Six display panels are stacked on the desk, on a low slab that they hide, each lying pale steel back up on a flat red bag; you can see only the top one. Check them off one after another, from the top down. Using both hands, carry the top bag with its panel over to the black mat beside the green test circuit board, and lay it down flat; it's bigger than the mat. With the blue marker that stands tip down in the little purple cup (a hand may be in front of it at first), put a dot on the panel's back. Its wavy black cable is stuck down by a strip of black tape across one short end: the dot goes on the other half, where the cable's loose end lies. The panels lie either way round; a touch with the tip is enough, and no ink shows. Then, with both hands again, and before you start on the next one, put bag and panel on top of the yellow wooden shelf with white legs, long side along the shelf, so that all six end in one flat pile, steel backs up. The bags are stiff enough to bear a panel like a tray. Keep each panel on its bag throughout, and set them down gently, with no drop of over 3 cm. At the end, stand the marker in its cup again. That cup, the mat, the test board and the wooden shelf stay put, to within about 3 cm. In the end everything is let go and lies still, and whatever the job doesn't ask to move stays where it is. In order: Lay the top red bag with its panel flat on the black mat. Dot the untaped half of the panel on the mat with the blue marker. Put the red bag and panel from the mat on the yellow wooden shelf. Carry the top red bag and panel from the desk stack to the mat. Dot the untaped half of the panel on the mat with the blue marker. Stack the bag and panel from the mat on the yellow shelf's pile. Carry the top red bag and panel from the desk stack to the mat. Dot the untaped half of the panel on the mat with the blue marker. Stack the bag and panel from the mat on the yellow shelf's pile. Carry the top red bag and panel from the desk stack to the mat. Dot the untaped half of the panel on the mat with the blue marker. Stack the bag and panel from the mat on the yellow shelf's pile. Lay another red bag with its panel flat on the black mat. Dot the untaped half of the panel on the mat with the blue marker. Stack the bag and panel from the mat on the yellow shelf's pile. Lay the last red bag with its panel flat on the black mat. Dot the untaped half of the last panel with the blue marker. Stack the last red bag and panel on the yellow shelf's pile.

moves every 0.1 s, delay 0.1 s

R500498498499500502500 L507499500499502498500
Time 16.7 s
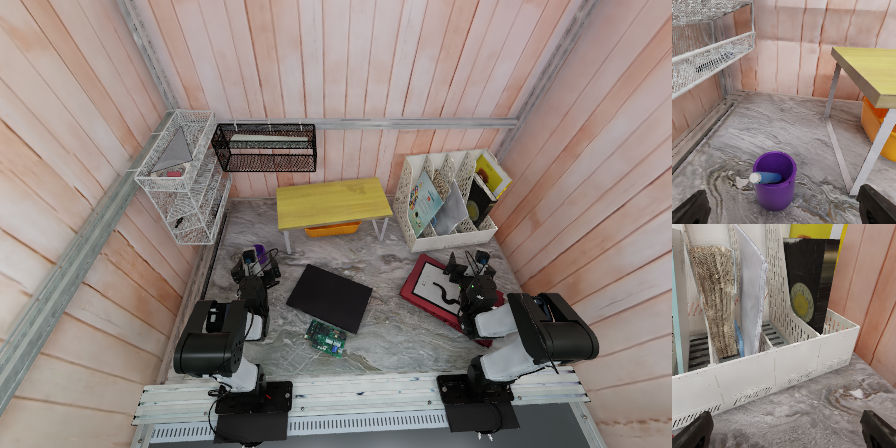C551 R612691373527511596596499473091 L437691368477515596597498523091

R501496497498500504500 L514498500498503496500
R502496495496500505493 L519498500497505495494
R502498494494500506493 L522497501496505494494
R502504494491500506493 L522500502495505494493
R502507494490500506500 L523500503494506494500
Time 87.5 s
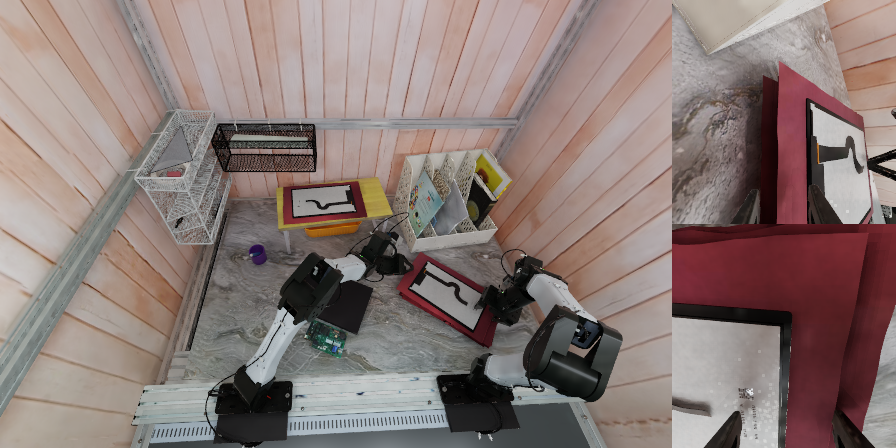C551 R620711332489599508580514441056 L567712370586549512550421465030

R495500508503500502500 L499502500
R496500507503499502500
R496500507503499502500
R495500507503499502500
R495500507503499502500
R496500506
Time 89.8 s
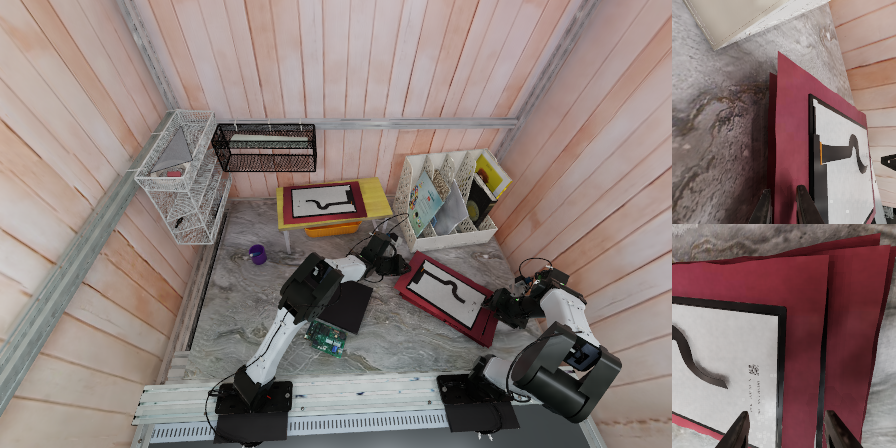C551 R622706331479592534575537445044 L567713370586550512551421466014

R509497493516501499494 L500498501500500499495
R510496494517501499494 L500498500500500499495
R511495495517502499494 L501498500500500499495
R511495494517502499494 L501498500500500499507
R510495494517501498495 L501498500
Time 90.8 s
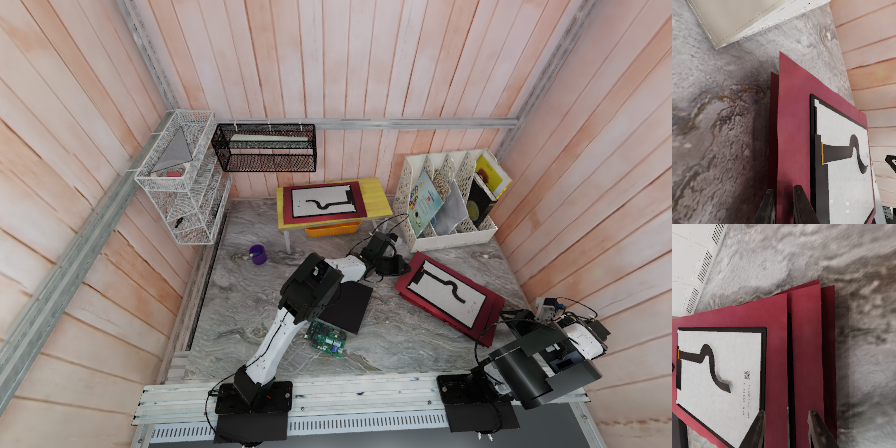C551 R630705327482568571562564455026 L567713370586550512551421466012

R505501498519508503500 L500489502504499502500
R507502498518509503500 L500487501504499503500
R508503497517510502500 L500484501504499504500
R506508497512509503500 L501483500505499504500
R504512497508508503500 L502481500505499505500
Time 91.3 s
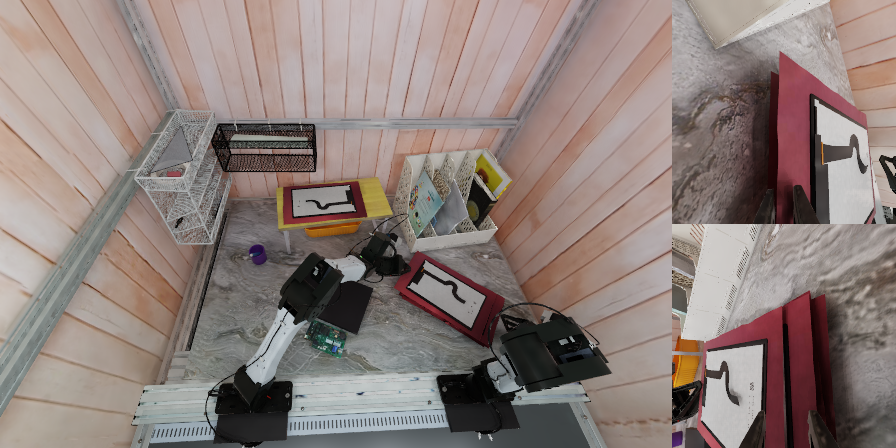C551 R632707326488550586549578462026 L567713370586550512551421466012

R501517500504504500500 L505481498506498505500
R500520501502502498500 L507480497506498506500
R502514501501501496500 L513482492505498505500
R505508500500501495500 L517484489505499504500
R505502500500501495500 L514486490504499503500
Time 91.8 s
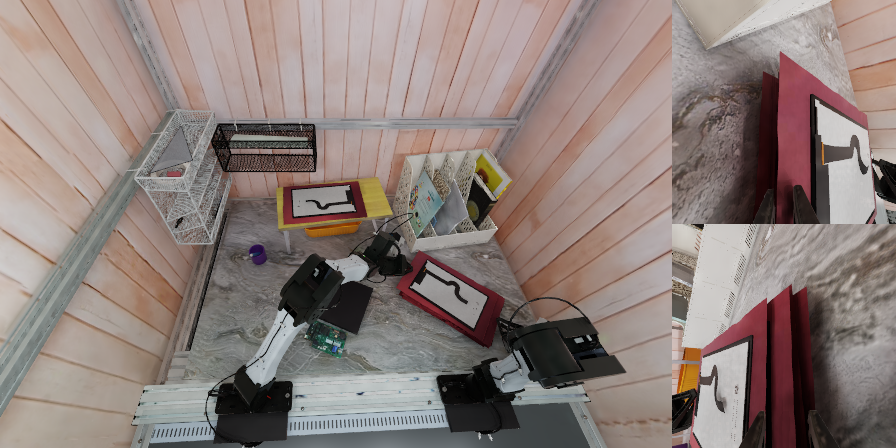C551 R632713326491546588548580464026 L570711369584553514554423466012

R502502500 L513487490504499503500
L512488491503499503500
L513488491503500502500
L512488491503500502500
L510490493503500502500
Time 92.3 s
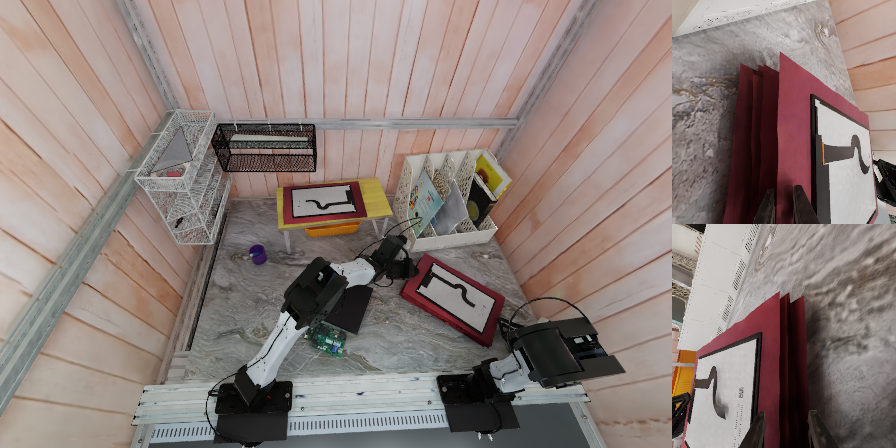C551 R632713327492545589549579464026 L574710366583554515555424465012

L509491493503501502500
L510491493503501501500
L511491491503502501500
L511492491503502501500
L510492492502502501500
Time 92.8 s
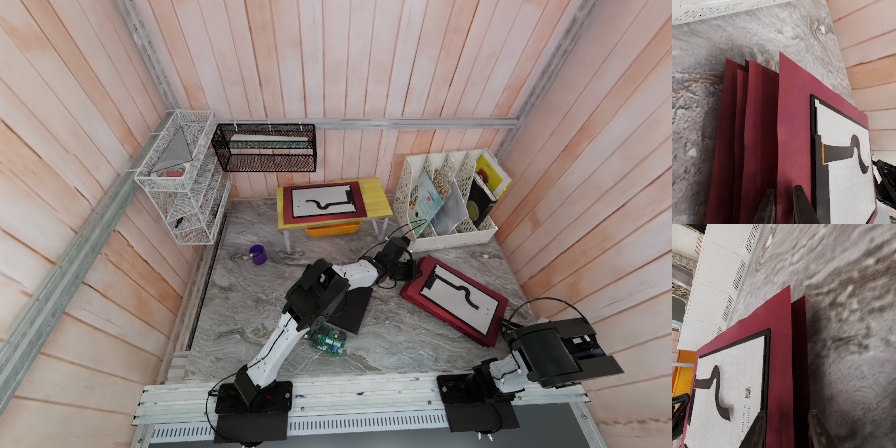C551 R632713327492545589550579464026 L576710364583554515555425465012

L508493494502502501500
L506493495
L505494496
R500501499499500500495 L505494497
R500500499499500501495 L505494497
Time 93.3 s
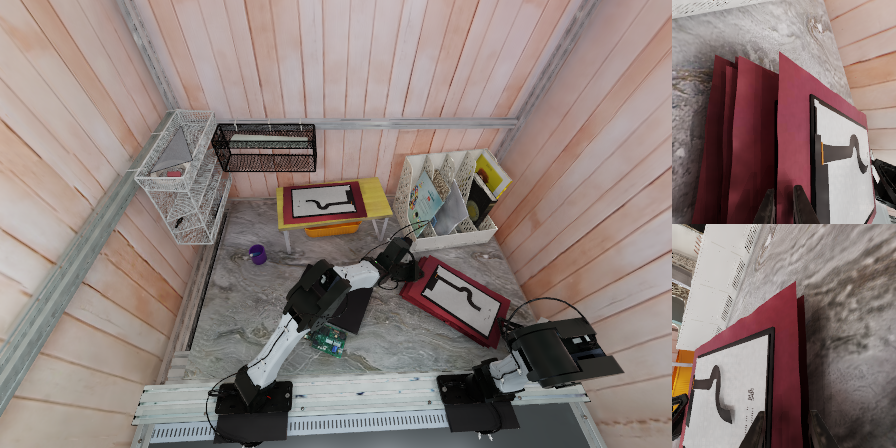C551 R632713327492546588550579463024 L577709363583554515555425464012

R500500499500500501494 L504494497
R500500500500500500494 L503496498
R500499500500500500494 L502497498
R500498501501499500494 L502497498
R500498501501500500494 L502498498
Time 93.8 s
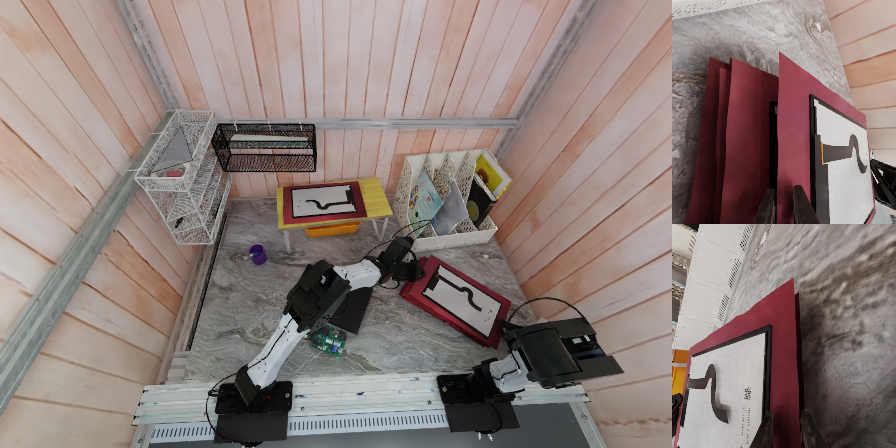C551 R632714326493547588549578462017 L577709363582555515556425464012

R500498501501500500495 L502498498
R500498501501500500495 L502498498
R500498501501500500507 L502498498
R500498501 L502498498
R500498501 L502498498
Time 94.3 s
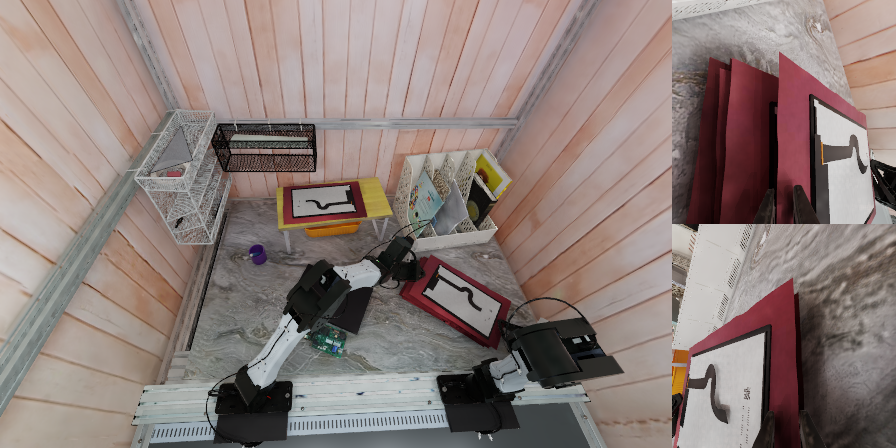C551 R632714326493547588549578462015 L577709363582555515556426464012

R500498501 L502498498
R499498501 L501498498
L501498498
L501499498
L501499497
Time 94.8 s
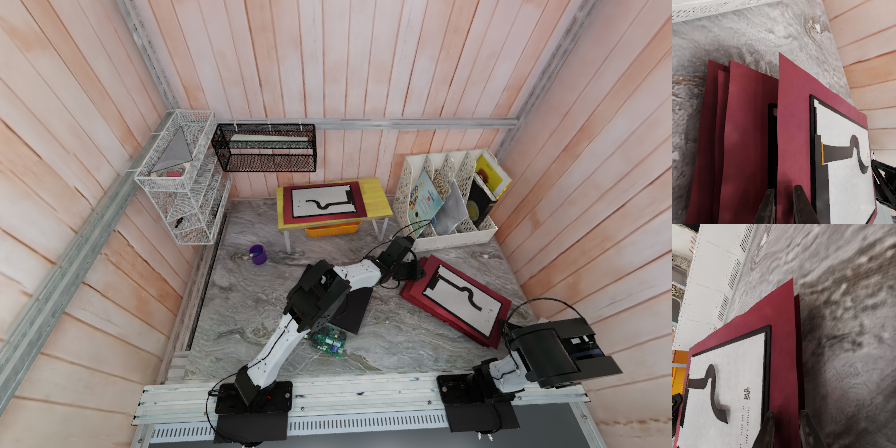C551 R632714326493547588550578462015 L577708363582555515556426463012

L501499497
L501499498
L501499498
L501499498
L501499498
R500492500 L499502497497501497500
R500485500502500500500 L497505497494501494500
R495476500501501502500 L493495499495500493500
R489470500501503506500 L488486501496500494500
R479471505500502511500 L476482503495497497500
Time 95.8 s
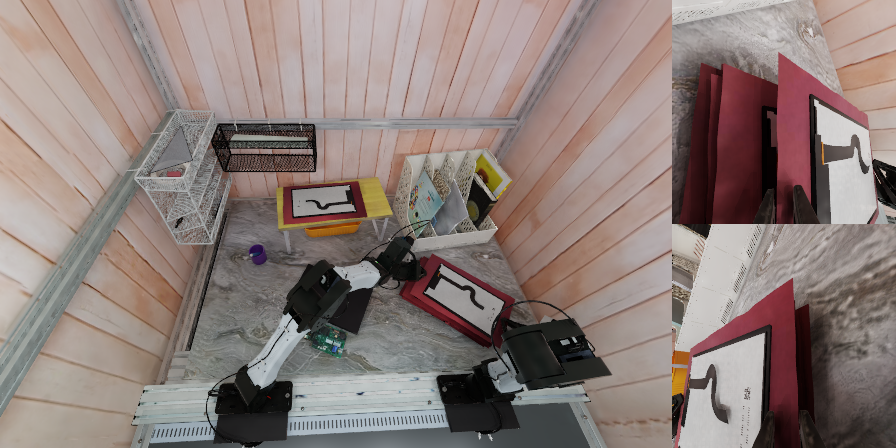C551 R633708326496547588554575462015 L577706363585550516552423463012

R472475510499500515500 L468482505495494499500
R470486516499497515500 L462490506495492500500
R473495518497496515500 L463498506495491500500
R476502519497496513500 L465504506496490500500
R478505519497496511500 L467506506496489500500
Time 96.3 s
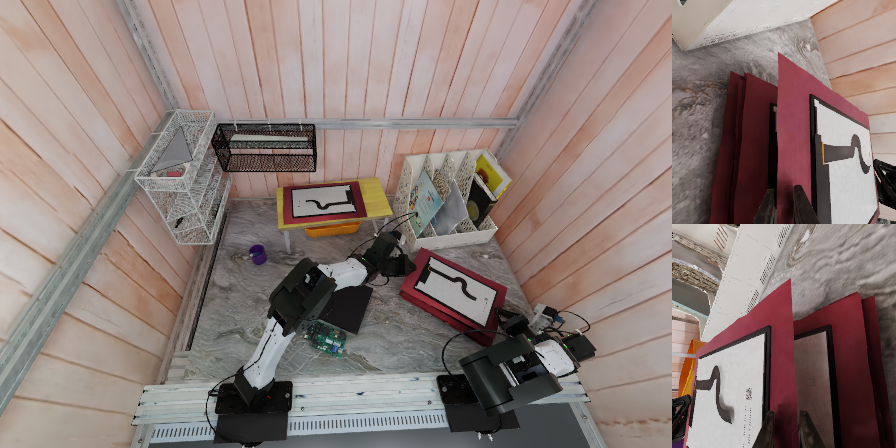C551 R623701332487548587553578465015 L565701365584550522555422469012

R480504521498496508500 L467504506498489499500
R481502524499495506500 L467501507498489498500
R480500527500494504500 L465499507499488497500
R480498529500494503500 L465498507500489497500
R479497530501494501500 L464496507500489496500
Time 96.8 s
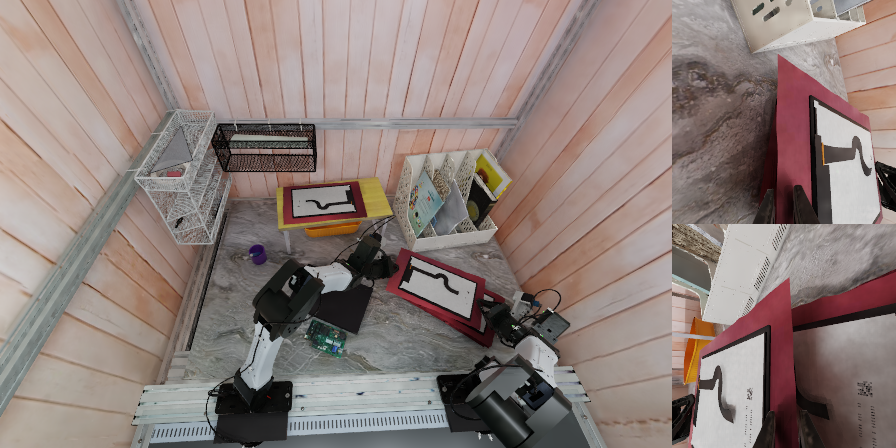C551 R612704340474551582554578468015 L551703365579553532560423479012

R479496531502494501500 L464494508501490496500
R477496532503495500500 L463494507501490496500
R476494533504495499500 L462493507502490496500
R474493533505496498500 L461492506502491495500
R474491534506496498500 L461489506503493494500
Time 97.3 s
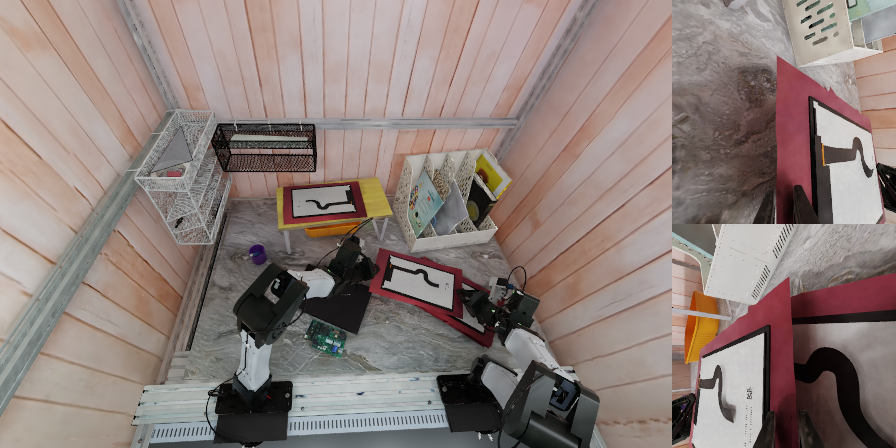C551 R599706349462553576556578473015 L534705366573555542564424488012

R472490533507498497500 L460488506504495494500
R472488532508499497500 L460487505504496494500
R471486530509502496500 L461484505505499493500
R471485528510503496500 L461483504506500493500
R471484525511505496500 L462483503506502493500
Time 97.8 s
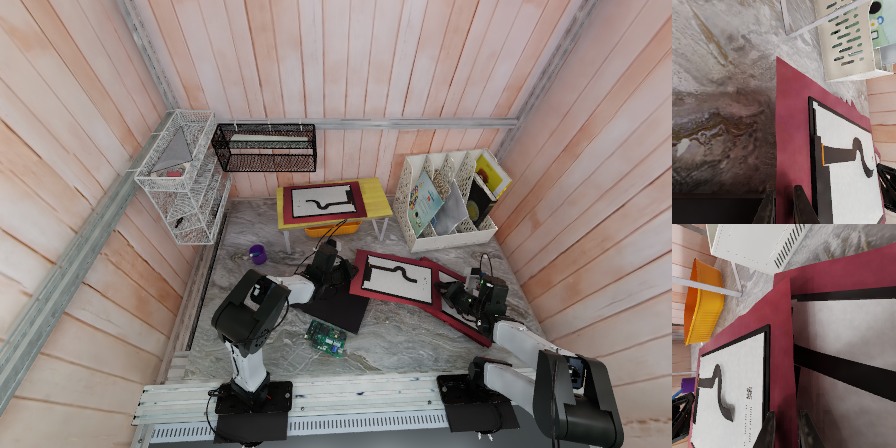C551 R582708354455554571559578478015 L516706365568555548565424495012

R472484523511507497500 L463483502507504493500
R474484519511509497500 L465483502507506493500
R475485516511511497500 L467484500506507493500
R477485512511512498500 L469485498506508493500
R478486509510513499500 L470486497505509494500
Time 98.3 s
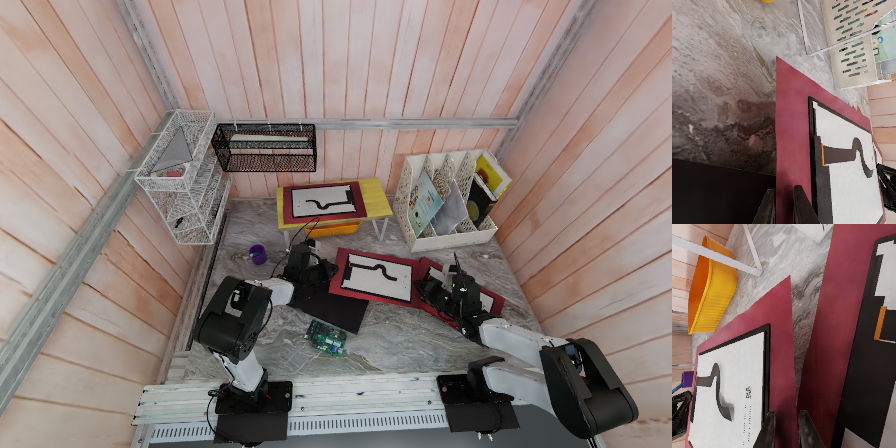C551 R566707355456553572561577481015 L500705366569553549564424492012

R479486506510513499500 L471487495505510494500
R480486505510514500500 L472487495504510494500
R480486504510515500500 L472488494504510494500
R480485503509515501500 L472489493504510494500
R480484503509516501500 L472488494504510494500
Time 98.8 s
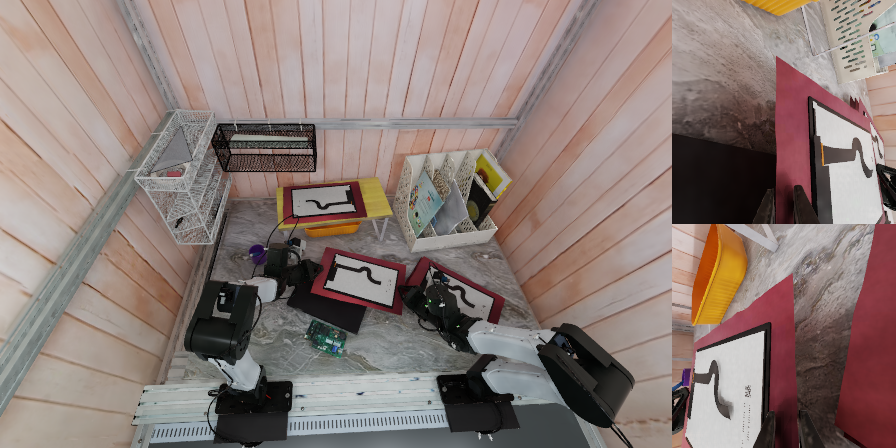C551 R553708349460552575561576480015 L488705365572552546564424485012

R480481504510518502500 L472486495505510495500
R478480503510518503500 L472486496505511495500
R477480501509519504500 L471488496504511496500
R477482500508518504500 L471491495503510496500
R476484498507517504500 L472496494501509496500
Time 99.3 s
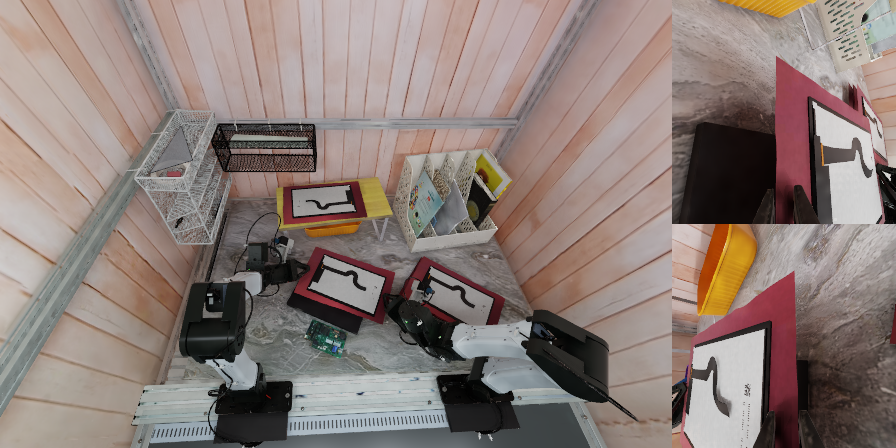C551 R539706342465550580559577478015 L477702364576550541562426474012

R477488497506516503500 L473503492498508496500
R478490496506515503500 L473506491497507496500
R487489501506513503500 L480506491497505496500
R492496504506509501500 L485512491494502495500
R496501506506507499500 L489516491492500494500
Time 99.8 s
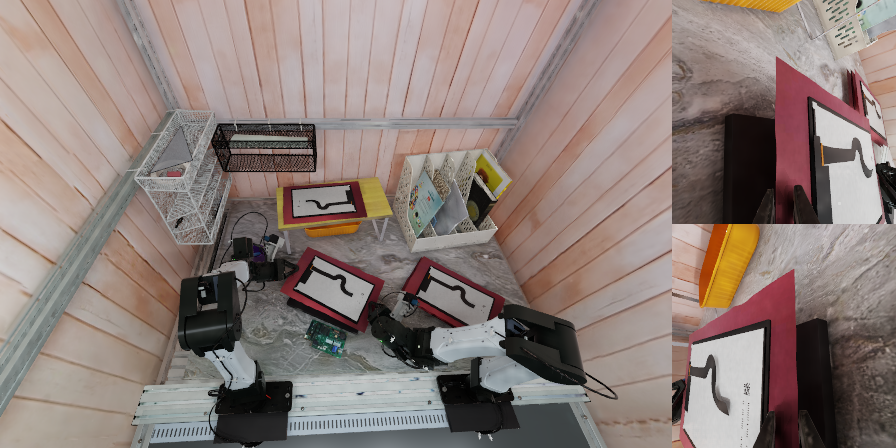C551 R530708336470551581558577473015 L470703363579550535560426469012

R496504507506506498500 L489518492490498494500
R496502507507506498500 L489515492490497493500
R497499508507505498500 L489511493490496493500
R498497510508505498500 L491510494491496493500
R499497511508505499500 L492510495491496493500
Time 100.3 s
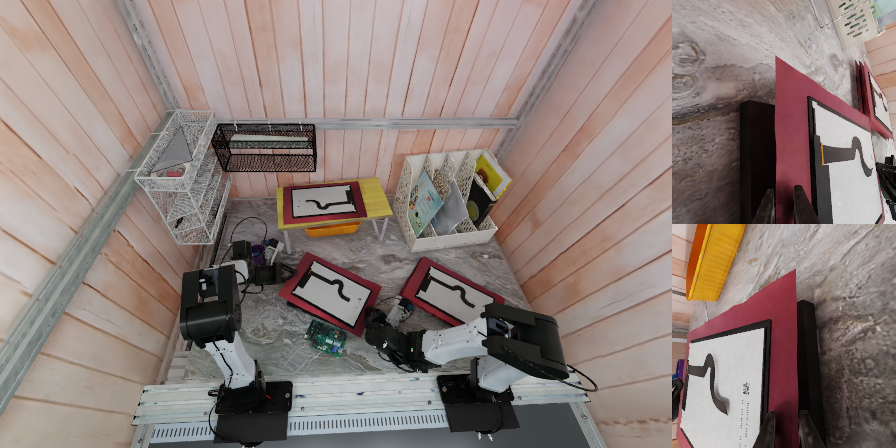C551 R528713334471552580558576471015 L468709362579552532560426470012

R499497511508505499500 L493511496492496493500
R500498511509505499500 L493511496492496493500
R500497511509505500500 L494512496493496493500
R500495511509505500500 L494509495493496493500
R501492510508505500500 L494507494492495492500
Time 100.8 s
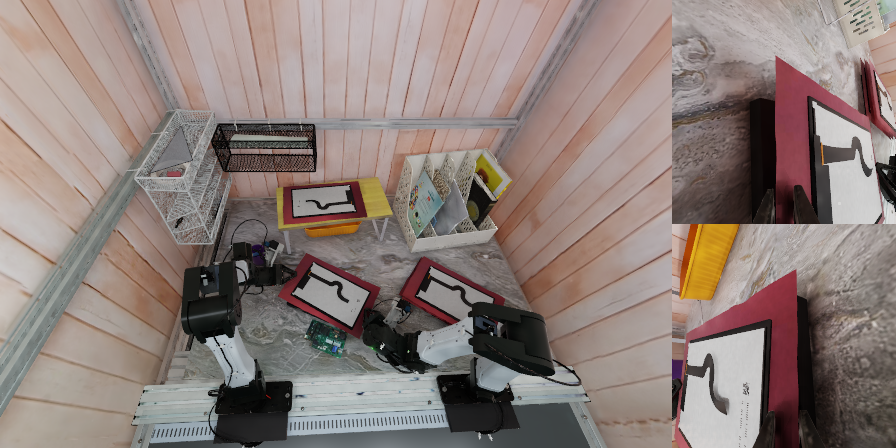C551 R528716335472552580559576471015 L468712363579552532560426469012

R501490510508505500500 L494505493491495492500
R501490510508505500500 L494505493491495492500
R501490510508505500500 L494505492491495492500
R501490510508504500500 L494505492491495492500
R501489509508504500500 L496505492491496493500
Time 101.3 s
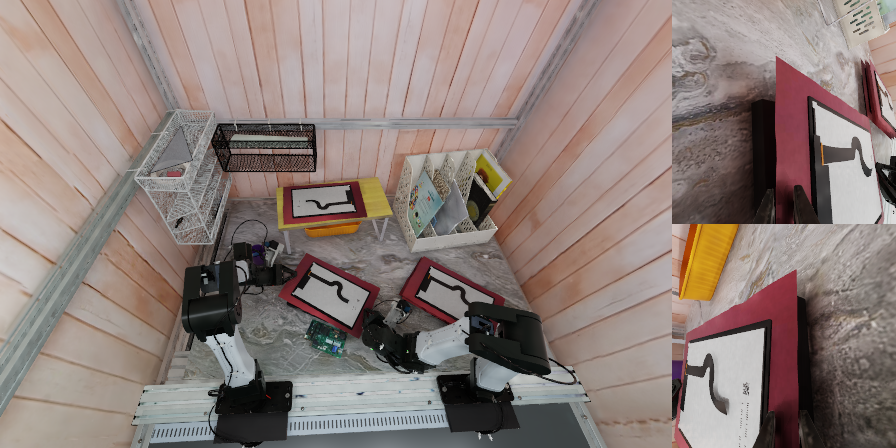C551 R528717335472552581559576472015 L467712363580550532559425470012

R502489509507505501500 L497503493493497494500
R503489508506505502500 L500503494494498497500
R502491507504505502500 L500502495495499498500
R502492506503504502500 L501502496496500499500
R500494504502503502500 L500502497
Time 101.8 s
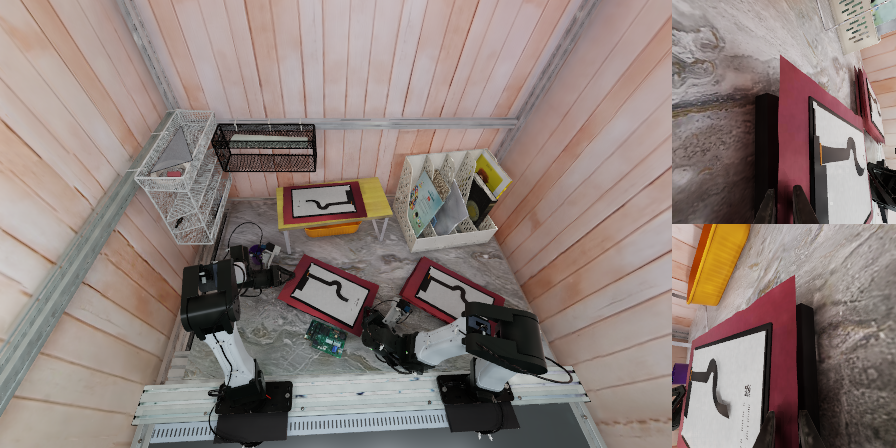C551 R528715336474548584560576475015 L466712362582548533556421476011

R499496503 L501502498
R498497502
R497498501
R497499500
R496499500
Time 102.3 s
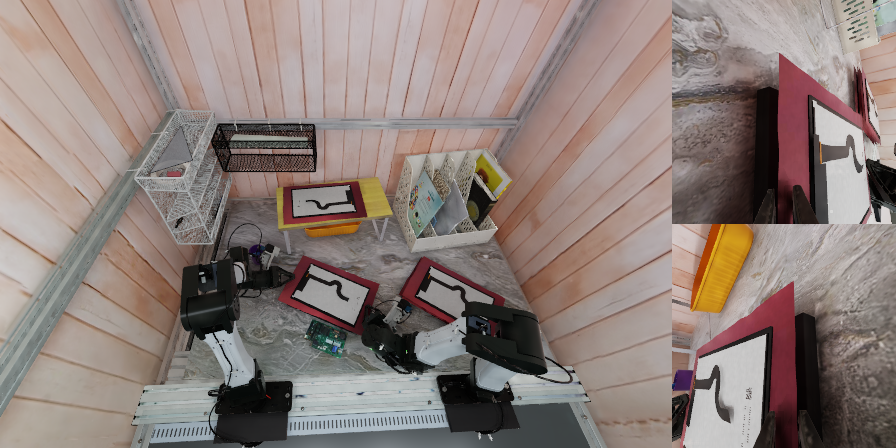C551 R529714337476546585559577475014 L466713361582548532555420478011

R496499500
R496499500
R496499500
R497499499
R497499499
R497499499
R498503500 L500504500
R499507500500500501500 L500509500
R499510499 L501513500
R500511499 L501515500
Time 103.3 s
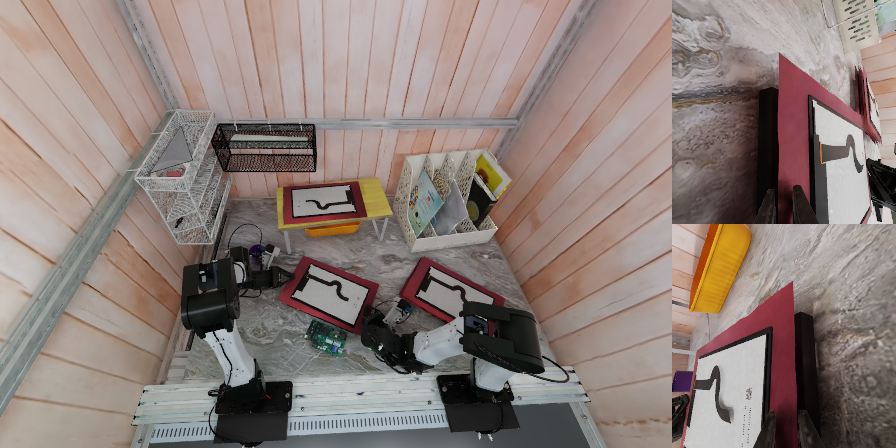C551 R529716337477547585559577474014 L466715361582548531555420478011

R500510499501500501500 L501514500
R501510499 L501514499
R501506499502500501514 L501510499501500501515
R502502499502500501512 L501506498501500501515
R503501498501500500506 L500503499500500501509
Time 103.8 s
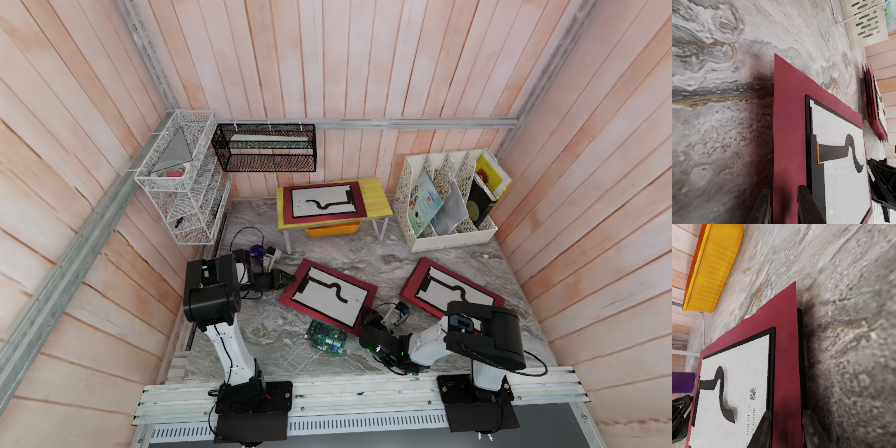C551 R527718338475545586556579475026 L467718361582548530555420476025

R507505497500500497500 L497502501
R508506497500500496500 L497502500
R508506497500500496500 L497502500
R507508496499497496500 L497502500500497501500
R507510495497494496500 L496503500500497501500
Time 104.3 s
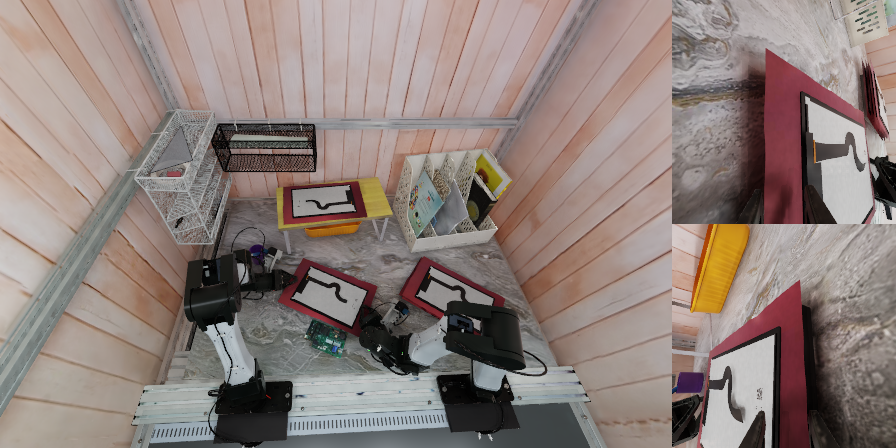C551 R527718338475544586554580475026 L467719361582548530555420475026

R508510496497495496500 L488504504499496504500
R509509498498496495500 L478502511500495507500
R509507499498498495500 L473493514499494513500
R510507499499499495500 L469483515499492519500
R510507499499499494500 L470470514499492523500
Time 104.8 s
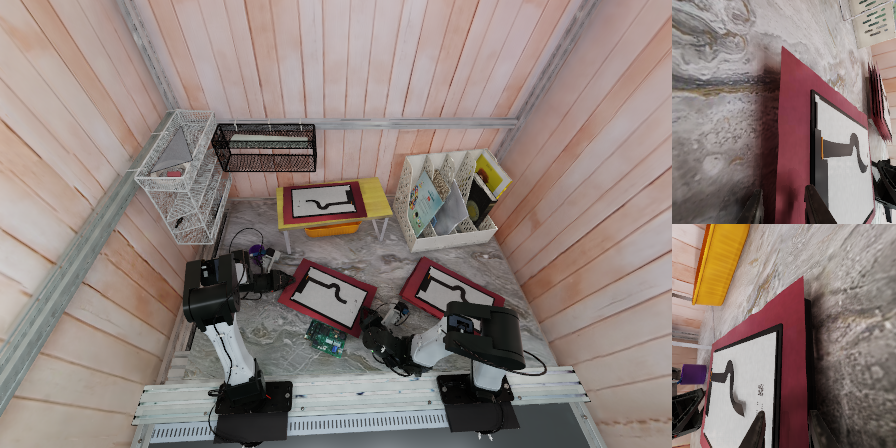C551 R526718337470545584554581476026 L464719362579553531560422481026

R510507499499499494500 L470458513500492526500
R510507499499499494500 L474465512500493522500
R510507499498499494500 L475467509498493522507
R509507499499500495500 L475469505495492522507
R508506499499500495500 L477471505496492520500
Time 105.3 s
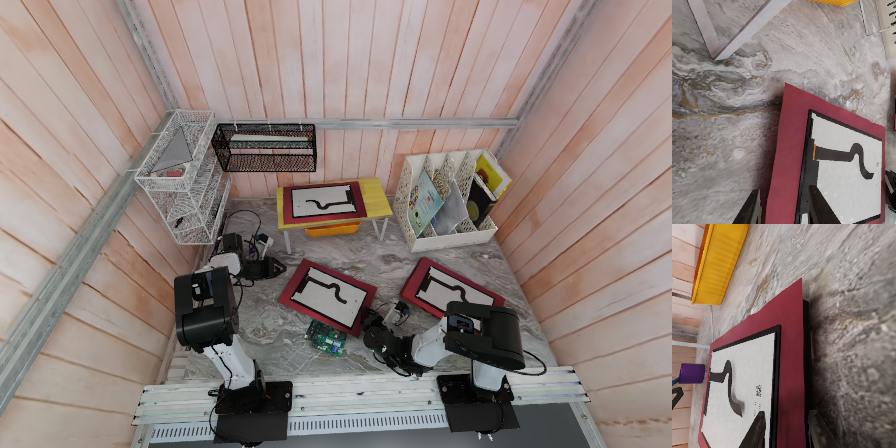C551 R527719337470545584555580477026 L456706365562570534578439485032

R506505499499500496500 L473466507498492523500
R504504499499500497500 L467467507498492525500
R503502500 L460474510497491528500
L454479513497490530500
L453486512497490530500
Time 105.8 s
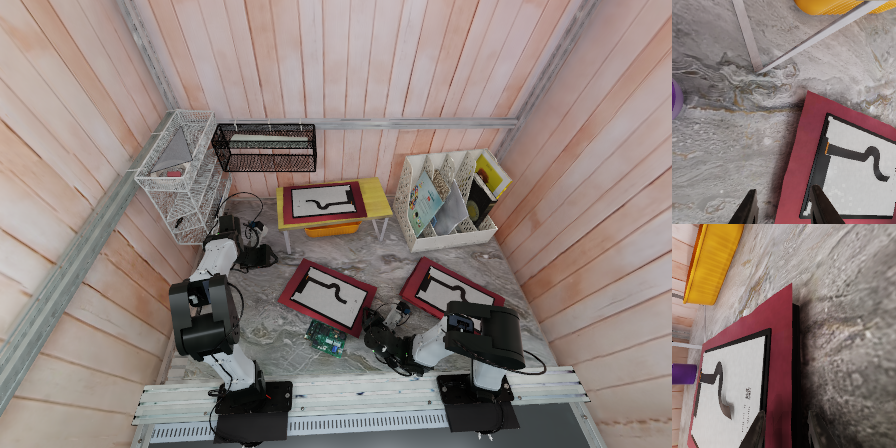C551 R529720337472546584558578476026 L447696369540585534591460492032

L455490512497491528500
L462495510497492523500
L466500509497494519500
L470502509498495516500
L473501510500496514500
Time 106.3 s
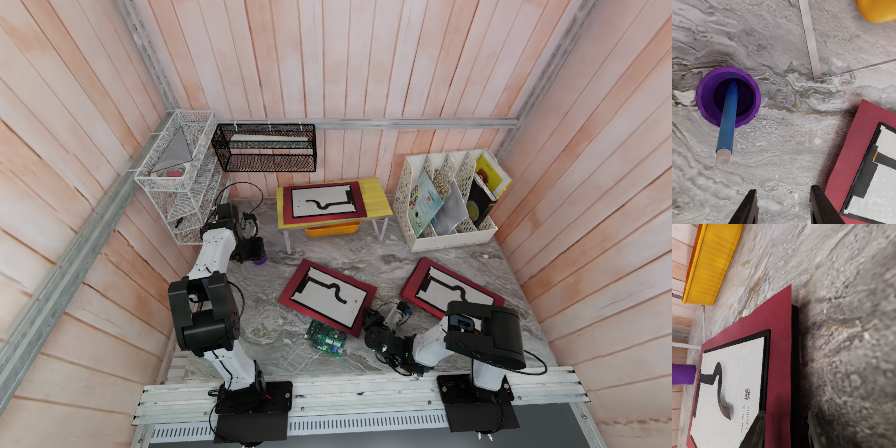C551 R529720337472547584558578476026 L438695371519593531598481499032

L476499510501496513500
L479496510502497511500
L480495512503497509500
L481496513504497508500
L481497514504497508500
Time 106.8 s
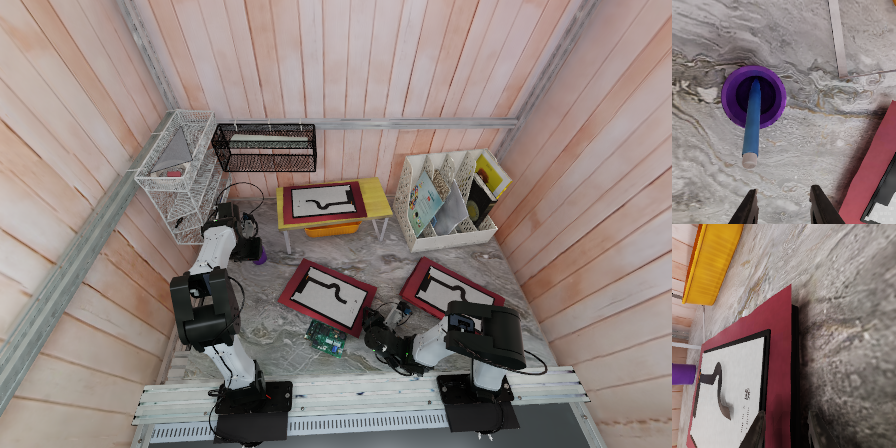C551 R529720337472547584558578476026 L434697372513595529599487500032

L482498515504497508500
L483496514504498508500
L484494513505498507500
L486491512505498506500
L486491512505498506500
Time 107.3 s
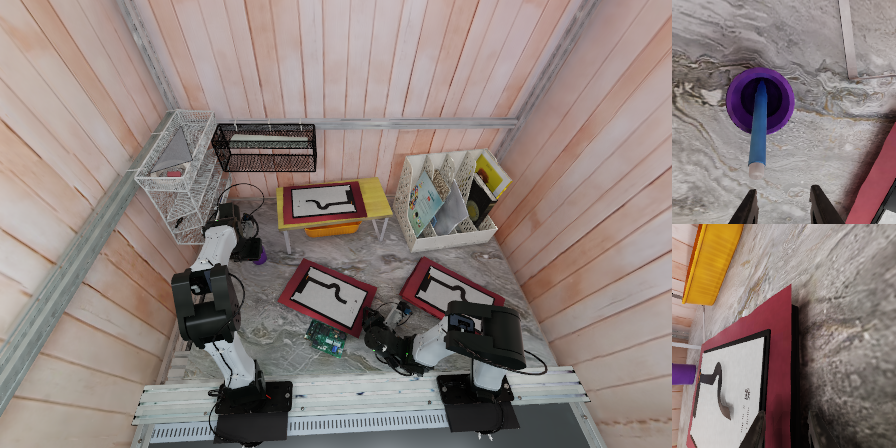C551 R529720337472547584558578476026 L433699372511595528599488500032

L486491511505497506500
L486491511505497506500
L488492509504498505500
L491494506503498504500
L494497503
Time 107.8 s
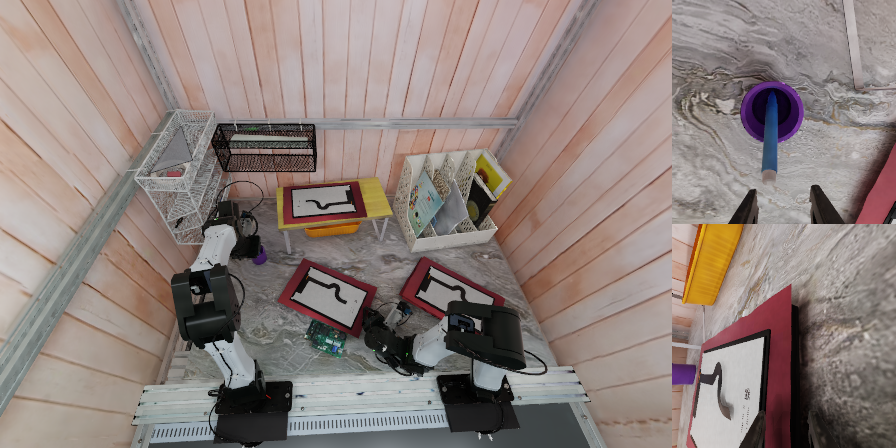C551 R529720337472547584558578476026 L431697375506595532600493501032

L497499500
hold
hold
hold
hold
